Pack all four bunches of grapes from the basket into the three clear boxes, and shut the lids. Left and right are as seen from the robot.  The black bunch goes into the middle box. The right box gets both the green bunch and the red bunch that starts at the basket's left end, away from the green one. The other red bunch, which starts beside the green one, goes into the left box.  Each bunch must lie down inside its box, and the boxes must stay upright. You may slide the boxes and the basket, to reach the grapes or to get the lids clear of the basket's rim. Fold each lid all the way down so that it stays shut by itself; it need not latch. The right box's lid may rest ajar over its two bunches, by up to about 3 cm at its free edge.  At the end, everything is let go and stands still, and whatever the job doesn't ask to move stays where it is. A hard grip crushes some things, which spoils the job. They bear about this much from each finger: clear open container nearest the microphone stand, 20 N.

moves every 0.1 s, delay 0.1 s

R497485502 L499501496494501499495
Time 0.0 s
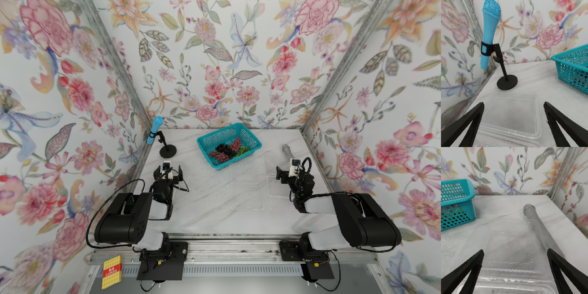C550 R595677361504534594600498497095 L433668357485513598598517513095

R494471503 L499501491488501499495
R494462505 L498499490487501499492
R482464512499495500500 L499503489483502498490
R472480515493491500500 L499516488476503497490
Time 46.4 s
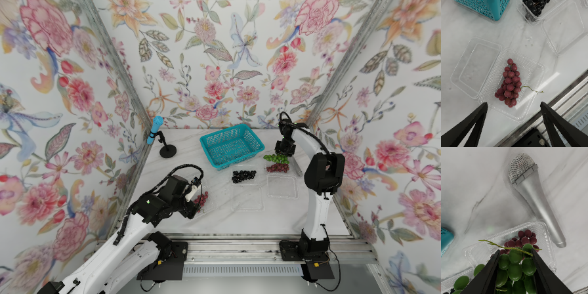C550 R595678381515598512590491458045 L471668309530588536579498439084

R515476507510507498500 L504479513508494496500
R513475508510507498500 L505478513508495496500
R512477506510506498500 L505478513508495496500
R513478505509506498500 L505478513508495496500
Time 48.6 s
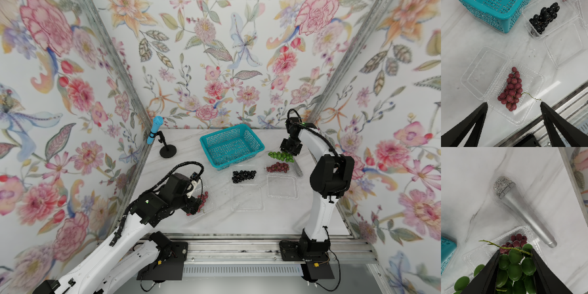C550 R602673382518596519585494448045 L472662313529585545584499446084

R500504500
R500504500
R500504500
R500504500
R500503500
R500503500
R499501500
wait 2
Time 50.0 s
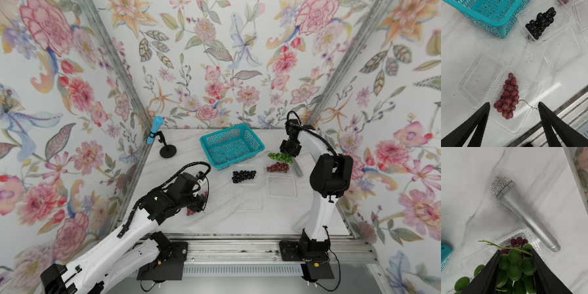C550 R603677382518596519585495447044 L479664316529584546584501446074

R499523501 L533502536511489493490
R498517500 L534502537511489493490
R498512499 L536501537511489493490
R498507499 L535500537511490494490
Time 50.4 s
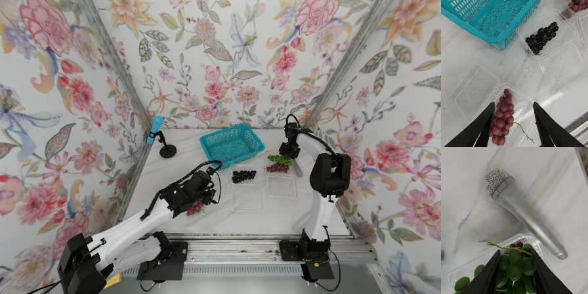C550 R603682383518596520585495447044 L489667325528580553587502451059

R498506497 L537497538512490493490
R498507496 L537495539513490492490
R498507496 L536496537512490492490
R498506496499500501524 L536497536512490493490
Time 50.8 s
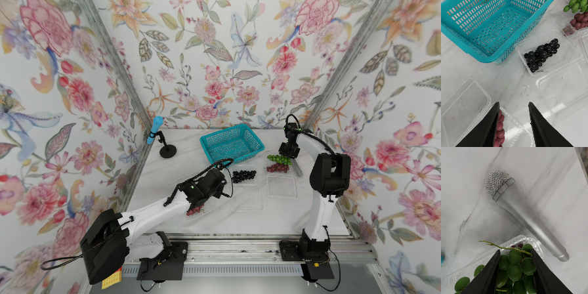C550 R603683383518596520585495447044 L500670334526575561590503457044

R498503498499500501524 L536497536512490493490
R498503498499500501514 L535498534511490493490
R497490496 L533500535511490493490
R496478495 L531501536511490493490
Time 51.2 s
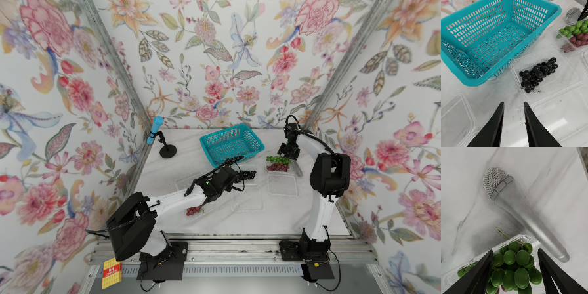C550 R604683383518596520584495447067 L510671343525569568593503463031

R496470495 L529503535510491494490
R496457495 L519505536508492495490
R497447495502499499500 L510507536507494496490
R497448493 L503507533506495497492
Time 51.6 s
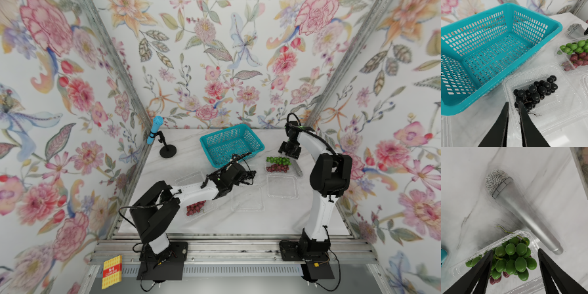C550 R603678382518597518584495447067 L520673354523562575595501470014

R496455486502491495500 L494508537504496498494
R494460480502484492500 L489507539503497499495
R493468473503479488500 L487504540
R493475472504476486500 L488504537
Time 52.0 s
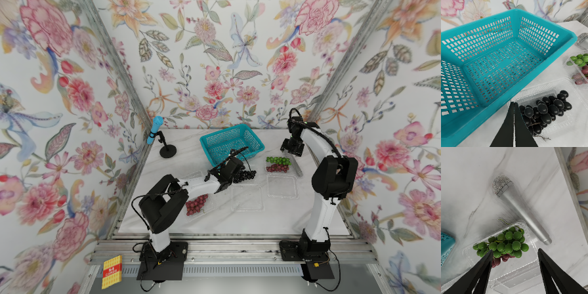C550 R602669378518596519588493453067 L518674365521559578597500475000

R494482475505475485506 L489504536
R496484482507475485506 L490503535502502500500
R497484487508475484505 L492504530502502500500
R497483489509475484500 L494504524502503500500
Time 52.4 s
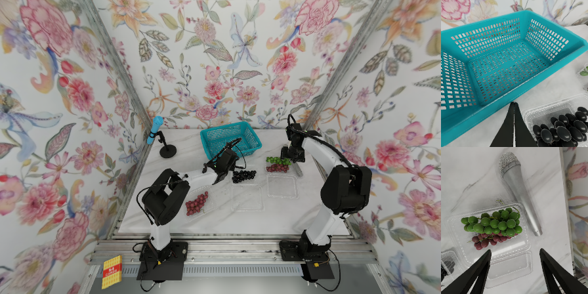C550 R600669367523595523595483475073 L513674375520559578597499476000

R497482489509474484500 L502501507501504501500
R497482488509474485500 L507498494501504501500
R497482488509475485505 L511493482501508501500
R496483489509475485500 L512487473500511502500
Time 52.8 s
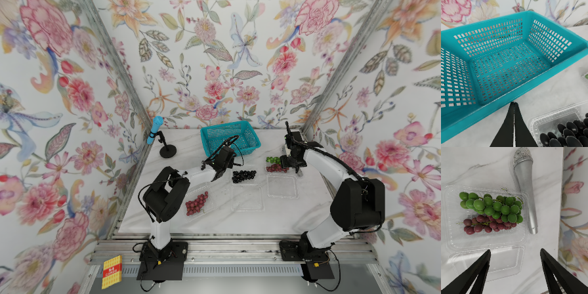C550 R598669359527591532596472498075 L512674378521559578597500474000

R495484489509475485500 L508484474499517503506
R495484488508475485500 L504483479498521503506
R495484488508475485500 L499489484497524505507
R494484488508475485500 L494498484496525506505
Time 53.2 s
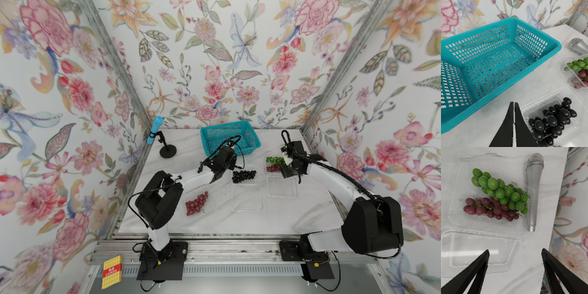C550 R597669352528587540591462518078 L516668373531558575593500462001

R494485487508475485505 L492502482496526507505
R494486487508475485505 L494502479496528507500
R494487487508475485505 L496502477496529506505
R494487487508475485500 L496501477496529506500
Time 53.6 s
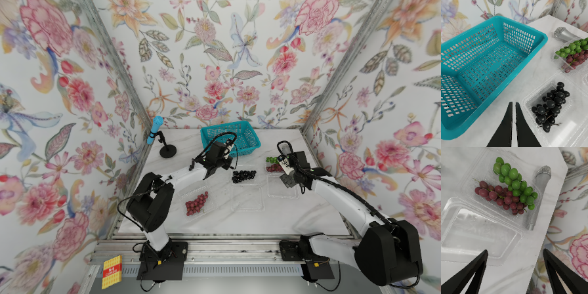C550 R595670344527582550577450540083 L513666370545563564580503441005

R493487486507475486500 L497501478496529505500
R493487486507475486500 L498498480497529504500
R492488485507475486500 L500494482497529503500
R491490484506474486500 L500494482498529503500
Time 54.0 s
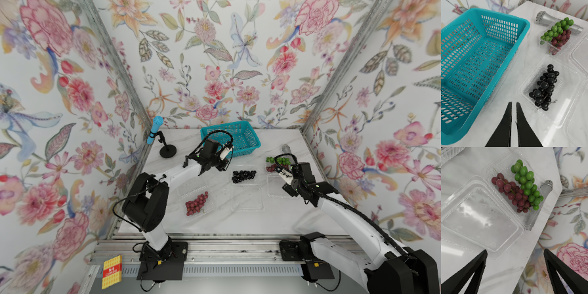C550 R594669337524577559559440554085 L511667366555568548563503423007

R490491483505474486506 L500497481497529503500
R489492483505474487506 L498504479495529504500
R489494482504476488505 L498510479494527504500
R490498483503478489500 L498515480493524504500
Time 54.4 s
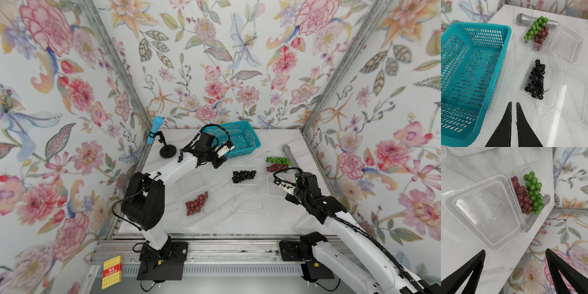C550 R593669330518572567536432563091 L510661364563569534543506410007

R491499484502481490500 L498517480493521504500
R493500489501486493500 L499514483494517503500
R494502493501488494500 L498512485494514502500
R495503497501490495500 L498510487494512501500
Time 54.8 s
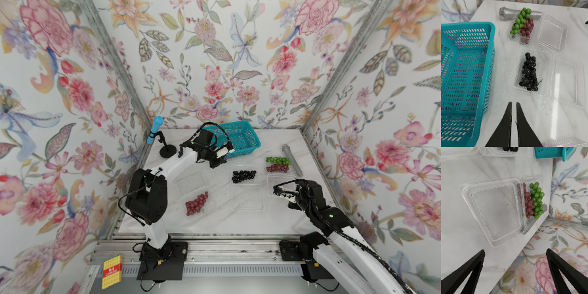C550 R591669325513569572520428566092 L510662361565573521526505404007

R495505498501490496500 L498511489494512501500
R496502500503491497500 L498511489494511500500
R496500502504491497500 L498511489494511500500
R496499503505492498500 L498510489494510500500
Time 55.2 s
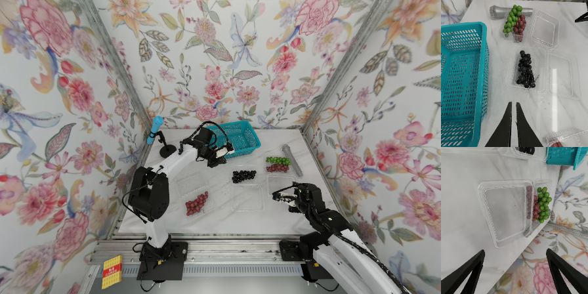C550 R591673323510570570510429570092 L509662360565574514517504402007

R496495505505494499500 L499509491495508500500
R497492505505496500500 L500509491495506499500
R497490506506498500500 L500510492495504499500
R498490505505498501500 L500510493495503499500
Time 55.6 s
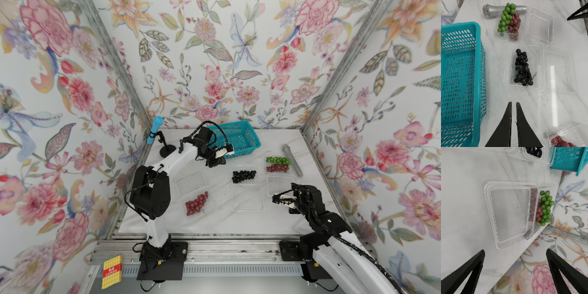C550 R590675323508570571506429570092 L509662359565575511511504401007

R498490505505499501500 L500509494495502499500
R498490505505499501500 L500508495495502499500
R498491505504499501500 L500505497496501499500
R498493503503499501500 L500502498
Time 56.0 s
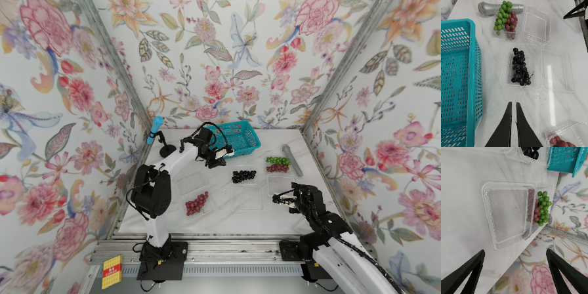C550 R590674323507569572505427568092 L509665357566575506509500400007

R499496502
R500497501 L501498500
R500498501 L501498501
L500498501
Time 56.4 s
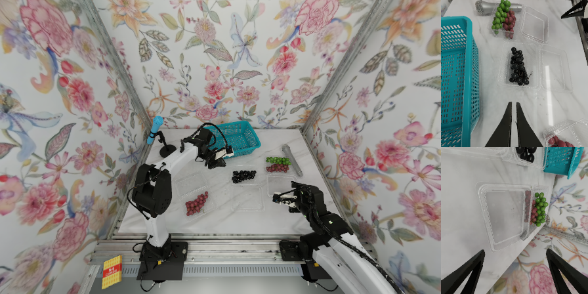C550 R590673324506567574505426567092 L509665357566575505509498400007

hold
hold
hold
R500512503
R501526505
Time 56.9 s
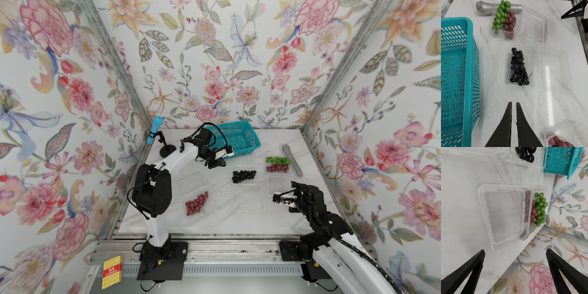C550 R590673324506567574505426567092 L509665357566575505509499400007

R501540506499499499500
R501547505
R499528506
R498509507504498501500
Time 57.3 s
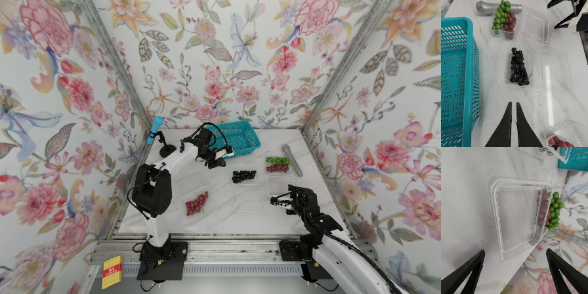C550 R590686324507570571504429570092 L509665357566575505509499400007

R498496515506499501500
R500498517503499501500
R500500519
R500498520
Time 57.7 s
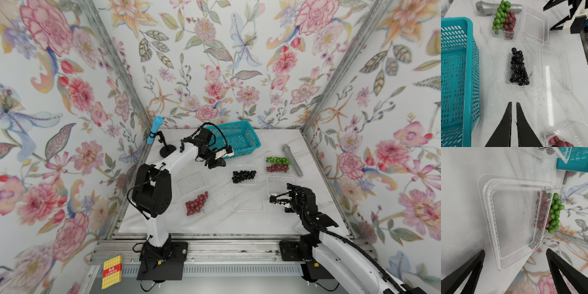C550 R591687328506569573504427568092 L509665357566575505509499400007

R498479519504499501500
R498465515505499501500
R498459509504499500500
R500462503
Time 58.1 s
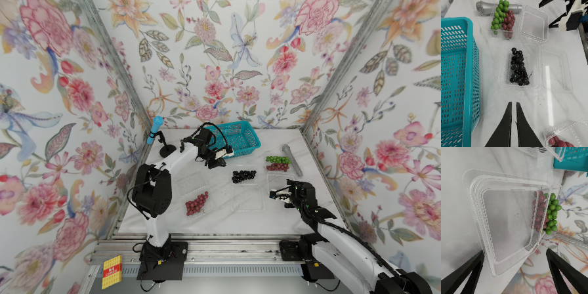C550 R590682333506567574505426567092 L509665357566575505509499400007

R501481497
R501497493495500499500
R501522494495500499500
R501536498496500499500
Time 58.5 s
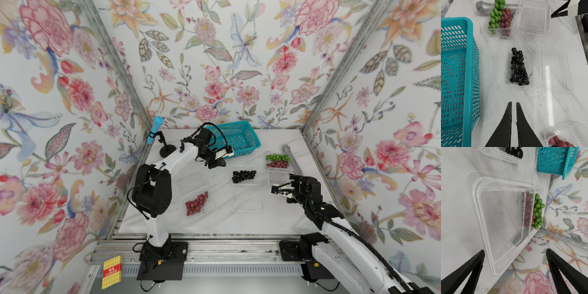C550 R590673334505565576504424565092 L509665357566575505509499400007

R501536500
R501526512
R502510526503500501500
R501480523509500501500
